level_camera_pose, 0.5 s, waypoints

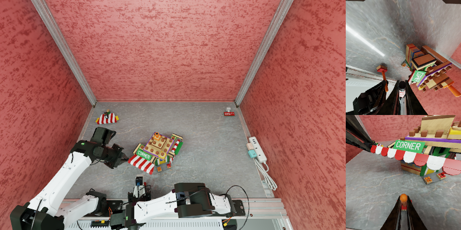R -149 808 223, -10 41 91, 99 8 7, 10. L -228 742 317, 46 87 19, 40 -40 82, 11. Camera 893, 1 77 63, 100 -1 0
R463702306490541591599508507010 L443686329546587519540460582011

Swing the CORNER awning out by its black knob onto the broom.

R465701307493539592600501507000 L443686329547586520540459582000
